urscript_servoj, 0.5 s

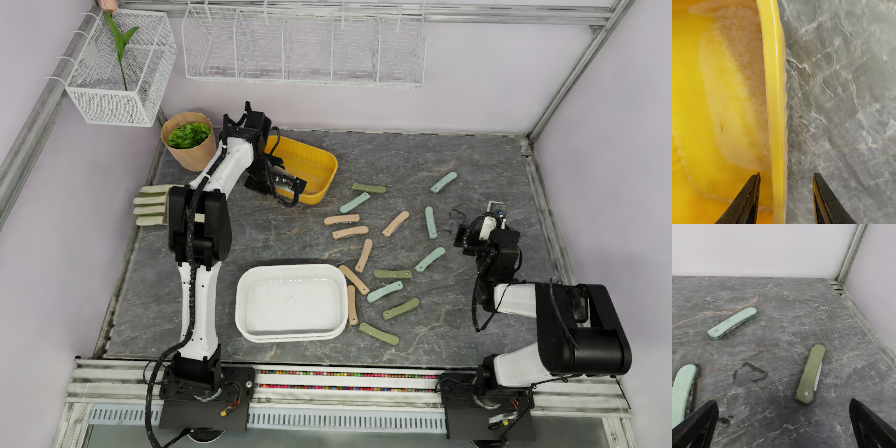R joints 0 89 20 46 10 0, 378 -336 91, 90 -19 -38, -17 -98 8, 94. L joints -8 134 116 -59 9 104, 496 206 60, 18 -19 -96, -90 37 -24, 38. Camera -96 43 936, 48 -1 -88, 2 -100 2
servoj([-0.0034, 1.5457, 0.3427, 0.7977, 0.1809, 0.0001]) # right
rq_move(0) # right
servoj([-0.1446, 2.3397, 2.0189, -1.0273, 0.1594, 1.8103]) # left
rq_move(152) # left

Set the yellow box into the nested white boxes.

servoj([-0.1564, 2.3594, 2.0327, -1.0380, 0.1874, 1.8020]) # left
